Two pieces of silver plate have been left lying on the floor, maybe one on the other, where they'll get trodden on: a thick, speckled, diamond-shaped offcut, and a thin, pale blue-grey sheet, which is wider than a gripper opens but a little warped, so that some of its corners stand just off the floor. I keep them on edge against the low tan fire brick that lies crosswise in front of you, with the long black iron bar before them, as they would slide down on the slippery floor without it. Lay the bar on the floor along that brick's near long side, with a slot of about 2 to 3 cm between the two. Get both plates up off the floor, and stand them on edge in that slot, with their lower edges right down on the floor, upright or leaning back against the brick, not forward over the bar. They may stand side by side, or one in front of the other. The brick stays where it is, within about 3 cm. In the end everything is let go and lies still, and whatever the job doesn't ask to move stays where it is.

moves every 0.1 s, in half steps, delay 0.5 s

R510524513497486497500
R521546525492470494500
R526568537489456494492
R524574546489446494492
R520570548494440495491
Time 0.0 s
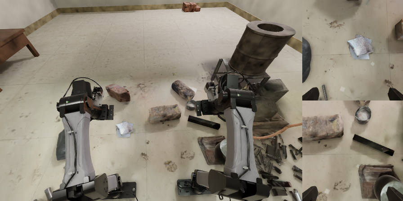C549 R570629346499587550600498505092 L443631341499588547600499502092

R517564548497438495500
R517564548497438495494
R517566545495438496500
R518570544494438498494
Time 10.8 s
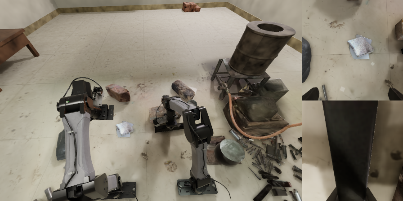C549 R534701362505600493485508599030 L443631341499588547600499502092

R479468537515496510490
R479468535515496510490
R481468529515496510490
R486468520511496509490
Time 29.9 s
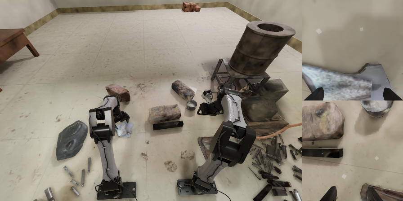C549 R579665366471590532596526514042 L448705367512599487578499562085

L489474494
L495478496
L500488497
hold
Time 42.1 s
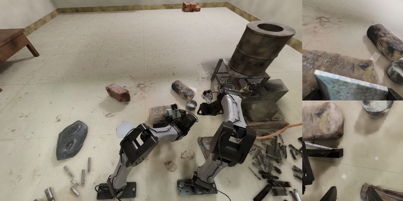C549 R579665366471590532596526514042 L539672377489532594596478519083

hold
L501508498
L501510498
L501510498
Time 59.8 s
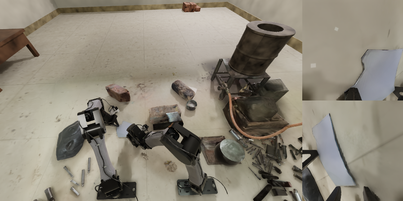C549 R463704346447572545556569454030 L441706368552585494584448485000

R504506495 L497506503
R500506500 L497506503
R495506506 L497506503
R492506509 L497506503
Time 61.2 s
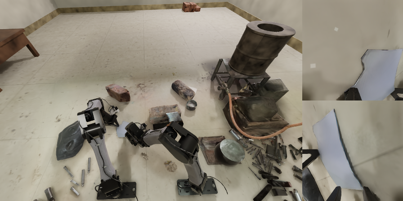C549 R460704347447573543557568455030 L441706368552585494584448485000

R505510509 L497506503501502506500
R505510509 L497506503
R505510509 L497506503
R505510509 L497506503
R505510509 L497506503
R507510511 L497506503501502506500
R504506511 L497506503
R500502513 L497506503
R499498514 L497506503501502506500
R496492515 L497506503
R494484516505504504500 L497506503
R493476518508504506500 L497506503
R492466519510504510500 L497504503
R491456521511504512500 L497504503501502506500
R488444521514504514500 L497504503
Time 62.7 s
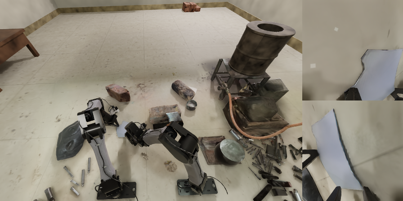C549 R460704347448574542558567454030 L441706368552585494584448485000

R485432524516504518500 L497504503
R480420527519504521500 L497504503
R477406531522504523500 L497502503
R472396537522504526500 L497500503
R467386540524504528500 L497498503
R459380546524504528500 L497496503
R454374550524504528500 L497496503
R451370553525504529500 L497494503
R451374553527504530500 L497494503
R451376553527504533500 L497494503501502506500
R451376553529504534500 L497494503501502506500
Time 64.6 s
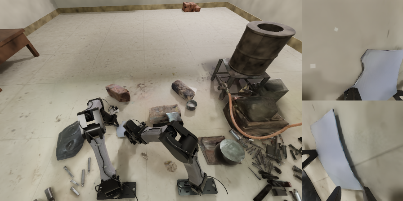C549 R460702347451578539562562452030 L441706368552585494584448485000

R445382553527504533500 L498492496
R453396547524504530500 L502494491
R458406541523504529500 L505496488
R464416537522504526500 L506498487494500501500
R468422533521504525500 L506498487493500499500
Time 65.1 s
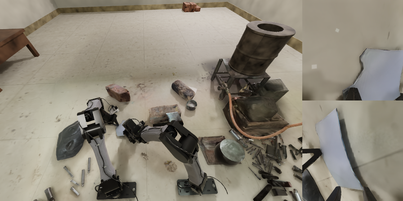C549 R458699349450576540560564453030 L440705369551586496585449484000

R468422533521504525500 L506500487493500499500
R469424531521504525500 L506500487493500499500
R470424533521504525500 L506498487493500499500
R470426533521504525500 L506498487493500499500
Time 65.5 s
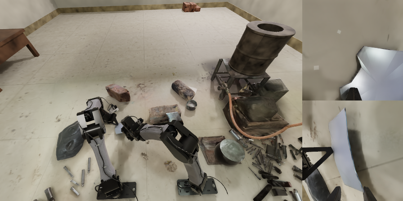C549 R456695351447574542558567454031 L439705370550587497585450483000

R473432530519504524500 L507500485493500499500
R477448525516504518500 L509502486493500499500
R485470518511502512500 L509504486491500498500
R494492511505502507500 L508508484491500498500
R499502504 L510510482490500497500
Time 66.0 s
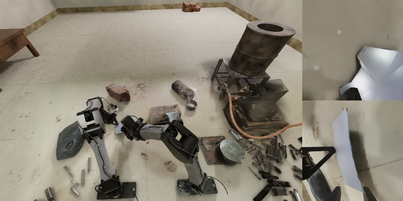C549 R455693352446572543557569455031 L439704370550587497585451483000

R499506502 L510510482490500497500
R501510498 L510510482490500497500
R504514495 L511512481490500497500
R505516494 L511512481490500497500
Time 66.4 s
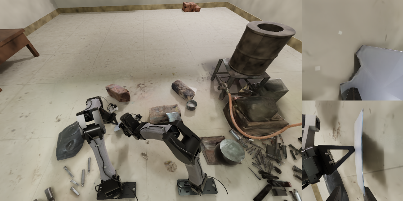C549 R452685355441564548550577460031 L438703370549587498586452483000

R505518494495500496500 L511512481490500497500
R506518492495500496500 L511512481490500497500
R506518492495500496500 L511512481488500495500
R506518492495500496500 L511512481488500495500
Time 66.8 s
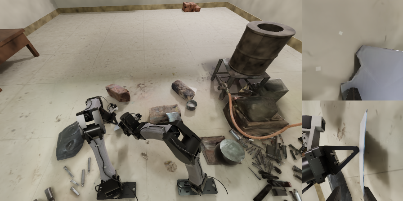C549 R451683356439561550548579462031 L438703371549587499586452482000

R504524495495500496495 L511512481488500495500
R503530497495500496495 L511512481488500495500
R501530498495500496500 L511512481490500497500
R500532497495500496491 L511512481490500497500
R503538497495500496491 L511512481490500497500
R503540497495500496495 L511512481488500495500
R504542495495500496500 L511512481488500495500
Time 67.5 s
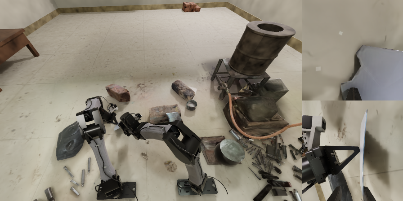C549 R451683356439561550548579462028 L438703371549587499586452482000

R505544494495500493500 L511512481488500495500
R505544494495500493482 L511512481488500495500
R505544494494500492482 L511512481488500495500
R504540495495500493495 L512512479488500495500
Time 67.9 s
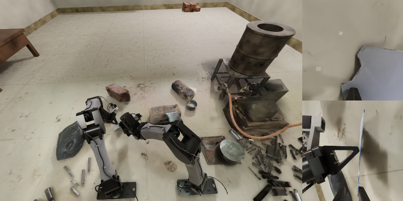C549 R451683356439561550548579462018 L438703371548587499586452482000

R501536496495500496500 L512512479488500495500
R503536497495500496500 L512512479488500495500
R500534497495500496500 L512512479488500495500
R498530499 L512512479488500495500
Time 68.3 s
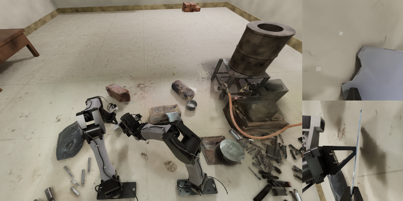C549 R451684356439561550547579462004 L438703371548588499586452482000

R497528500 L512510479488500495500
R497526500 L512510479488500495500
R497524500 L512510479488500495500
R497524500 L514510477488500495500
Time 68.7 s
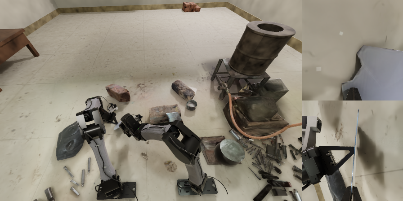C549 R452685356439562550548579461002 L438703371548588499586453482000

R497522500 L514510477487500494500
R497522500 L514510477487500494500
R497522500 L514510477487500494500
R497522500 L514510477487500494500
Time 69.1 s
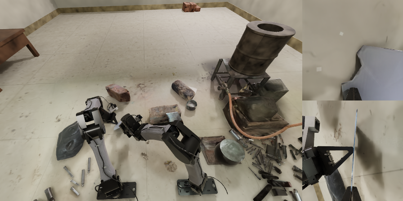C549 R452686356440562550549578461002 L438703371548588500586453482000

R497522500 L514510477487500494500
R497522500 L514510477487500494500
R497520500 L514510477487500494500
R497520500 L514510477487500494500
R497520500 L514510477487500494500
R497520500 L514510477487500494500
R497520500 L515510476487500494500
R497520500 L515510476487500494500
R500512497 L504490485487500494500
R503502497 L495472493487500494500
R506488492 L487452494488500498500
R510474490 L480432496493500502500
R520456488495502496499 L473412483504500511500
R530436486494504495499 L469404474513502521500
R544412487488510493499 L467394452522502533500
R553392492484516492499 L461372444531502544500
R564388498479522488499 L454364449540502552500
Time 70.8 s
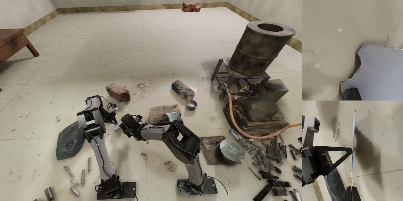C549 R452687355440562550549578461001 L437702370548587494586451485000

R575398497474526484499 L448374459546502554500
R589420490468528479499 L445388460545502555500
R598436482464530475499 L445396460542500556500
R600448476462530474499 L444400464541500554500
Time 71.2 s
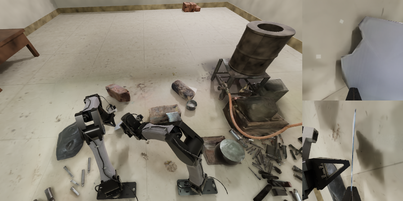C549 R454682354442565549549576457001 L437695360542590487589456486000

R600452474462528474499 L446400468542502553500
R591460472467524478499 L452412483538502545500
R598466470464526475499 L459434502533502532500
R606472469460530472499 L464452522528500523500
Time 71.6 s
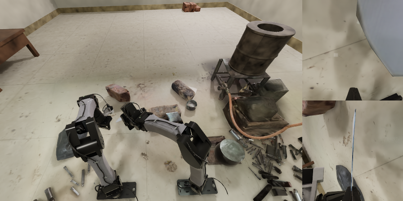C549 R460667358449570550544571446001 L434679346521598495595478479000

R614478469455534470499 L471464528526500516500
R618494470452536468499 L474464531525500513500
R622524466444536464499 L476464532527500512500
R624542457441534461499 L476462535527500512500
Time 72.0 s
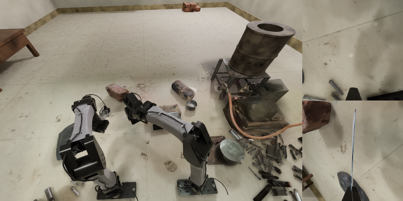C549 R469659360459579546540561432001 L431670336502600504597499477000

R619548453441532464499 L477464531525498510500
R610546451446528468499 L482468524521498509500
R586536447454520475499 L488476521515500507500
R572526451461512481499 L492486516509500505500
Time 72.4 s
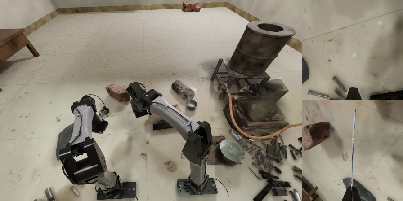C549 R480650363469585542530551419001 L430669336499600504597502476000

R561518455467506483499 L495492512
R556514461470504486499 L499498504
R549512460472502487499
R543512460473500488499
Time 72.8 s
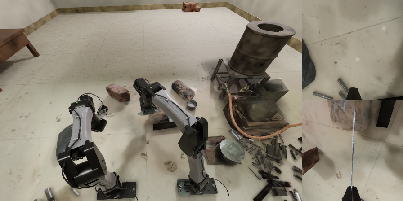C549 R494655365485594530519533408001 L428666338495599511597507477000

R540510458475498490499
R539508459476496488499
R538508461476494488499
R541508464477494486499
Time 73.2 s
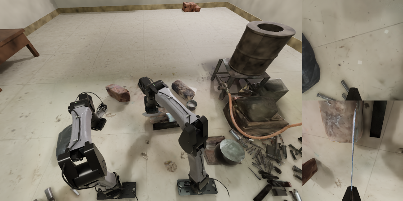C549 R499657366489596526514528405001 L427664339494599515597510477000

R539510462477494486499
R536510457476494488499
R531510453476492488499
R527510452476492488499
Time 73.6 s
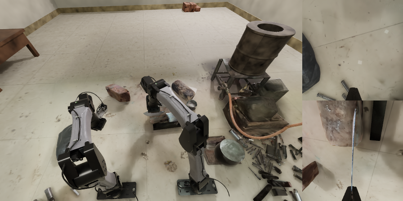C549 R502657368489596525512527404001 L427664339494599515597510477000

R524510449476492488499
R524510449476494488499
R524510449476494488499
R524510452478494489499
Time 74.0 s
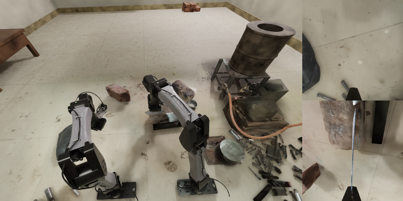C549 R504657369489596526512527404001 L427664339494599515597510477000

R523510454479496491499
R520510460482498490499
R521508463482500490499
R520508467484500492499
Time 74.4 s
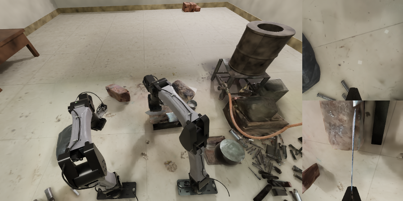C549 R504657369489596525513526404001 L427664339494599515597510477000

R514506477489500494499
R508502491
hold
hold
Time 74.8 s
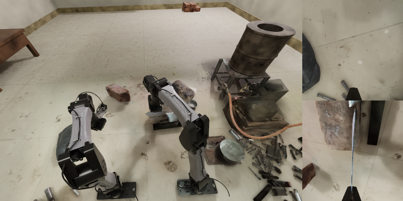C549 R505657366491598520516521404001 L427664339494599515597510477000

hold
hold
hold
R498510506500502500499
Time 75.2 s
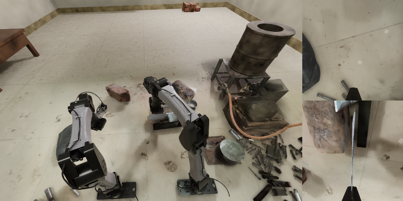C549 R507658363493599515517516403001 L427664339494599515597510477000

R496520507496502499499
R497530510494502498499
R495536512493504499499
R494532511493504499499
R494528511493504502499
R493528512492502501499
R493526512489502501499
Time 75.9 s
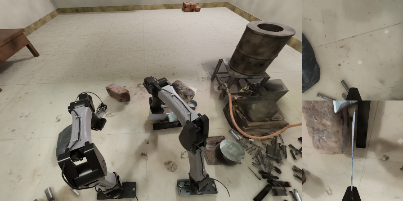C549 R507659363494599514516514402001 L427664339494599515597510477000

R491522511487502500499
R496522502484502500499
R499524494483500499499
R503524490483500499499
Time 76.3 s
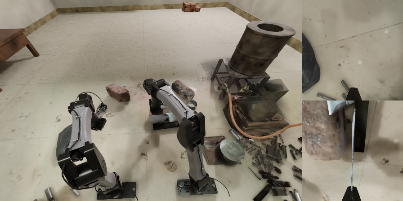C549 R507665364496600509516509402001 L427664339494599515597510477000

R502524488487500500499
R502522488490500500499
R501520486493498499499
R503524487494498498499
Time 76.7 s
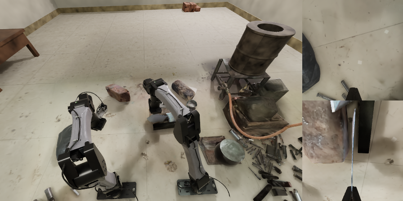C549 R506668368496600505514505401001 L427664339494599515597510477000

R502528488
R498522496
R497514495
R497506495
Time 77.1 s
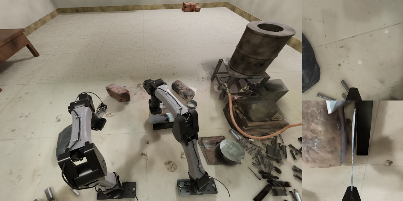C549 R506671368496600501514502401001 L427664339494599515597510477000

R497502495
R497500495
R497500495
R497500495
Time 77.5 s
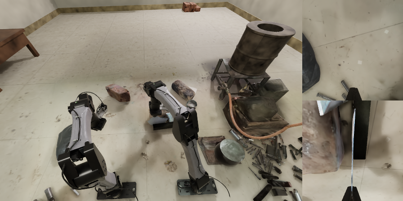C549 R507675367498600498515499401001 L427664339494599515597510477000

R497500495
R498502496
R498502496
hold
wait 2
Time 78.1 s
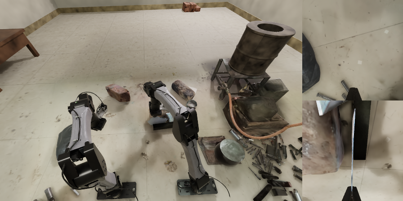C549 R507675367498600499515499401001 L427664339494599515597510477000

R501508498
R501514498
R500516500
R498516499
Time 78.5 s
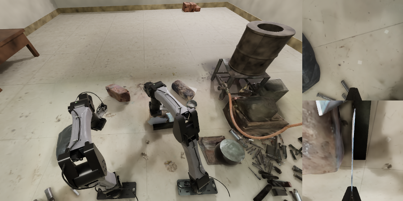C549 R507675367497600499515500401001 L427664339494599515597510477000

R498516499
R498516499
R498516499
R500516500
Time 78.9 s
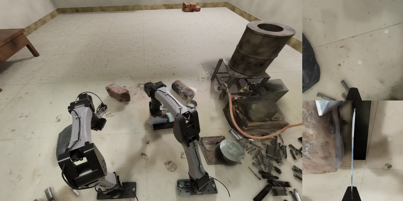C549 R507675367497600500515500401001 L427664339494599515597510477000

R500516500
R500516500
R497516500
R497516500
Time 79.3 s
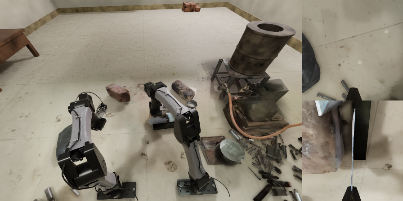C549 R507675367497600500515501401001 L427664339494599515597510477000

R497516500
R500516500
R500516500
R500516500
R497512503496500499514
R499508504496500499509
R498504509496500499506
R498494512
R499484520
R502480520
R509482520501500498506
R516486521503500497506
R523488522503500497507
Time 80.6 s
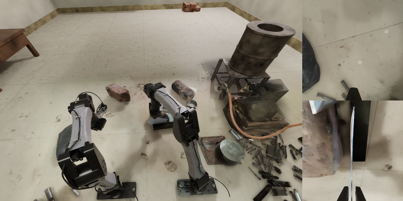C549 R506678367497600498515498401010 L427665339494599515597510477000

R525486526505500497500
R527486530507500498506
R527486533510498498500
R526486537513498497506
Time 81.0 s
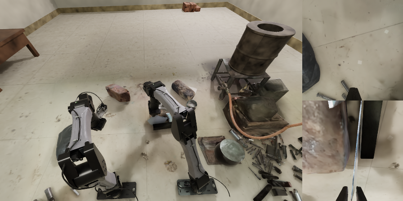C549 R505677371495600500515501401014 L427665339494599515597510477000

R524486540514498499500
R519482537514498499509
R517480532515498497507
R512464526517498498505
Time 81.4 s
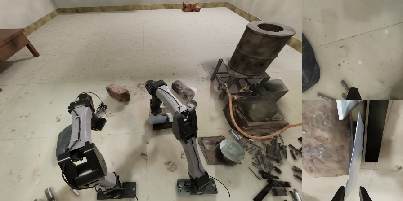C549 R507677373494600501514502401022 L427665339494599515597510477000

R511450522521500497500
R513426516527500499500
R512402510534500500500
R516386484543500502500
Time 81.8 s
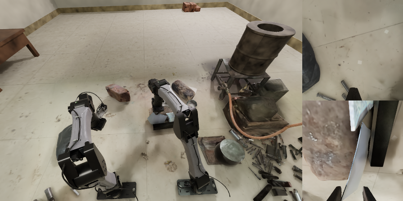C549 R510676377493600504514505401031 L427665339494599515597510477000

R519378464550500502500
R519396456547502503500
R507412472546502504500
R502434488539504503500
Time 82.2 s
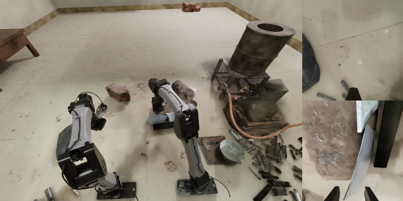C549 R510675378493599507514508401034 L427665339494599515597510477000

R504450498533506501500
R504452501530508501500
R504448501529508503500
R504444501527508505500
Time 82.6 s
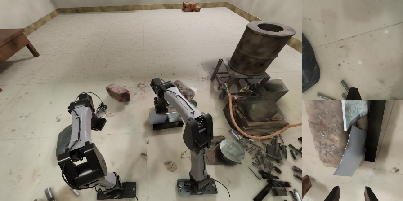C549 R513664369491597521516522404034 L427665339494599515597510477000

R504444501526506503500
R506446499524506502500
R506448499524506502500
R505452504522506502500
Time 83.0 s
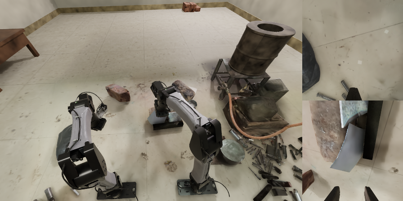C549 R514663365491596528516529406034 L427665339494599515597510477000

R504452508522506502500
R503454513519508503500
R504456511517508501500
R504456511517506501500
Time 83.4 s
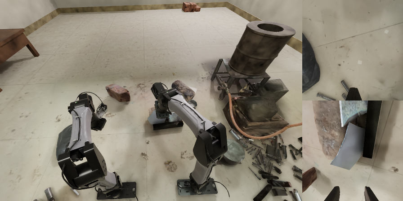C549 R514661363490594532516534407034 L427665339494599515597510477000

R504456511517506501500
R502460510516504503500
R501468508512504502500
R500480510507502501500
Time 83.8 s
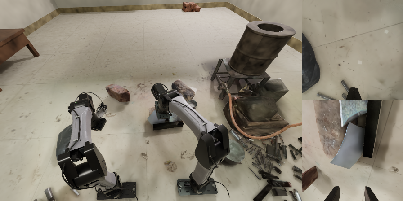C549 R514661362490593534516535408034 L427665339494599515597510477000

R496490507
R498494506
hold
hold
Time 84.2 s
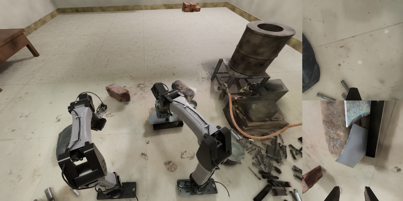C549 R515657362491592539514540409034 L427665339494599515597510477000

R497504500
R498506499
R498506499
R498506499
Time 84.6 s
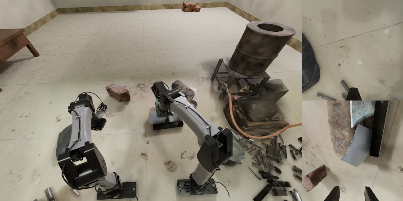C549 R515655363491590542513543410034 L427665339494599515597510477000

R498506499
R498506499
R498506499
R500506500497500500540 L500498500501500498540
R500506500497500500540 L500498500501500498540
R500506500497500500539 L502498501500500500540
R500506500497500500519 L500500500500500500540
R500504500497500500510 L500500500500500500540
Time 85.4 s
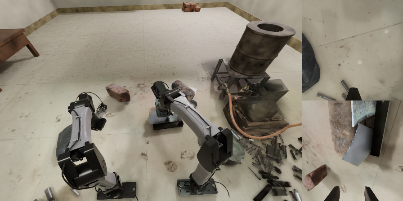C549 R515654364490590542513543411034 L427665339494599515597510477000

L499500502501500498527
L502500501501500498511
L500498500
L500500500
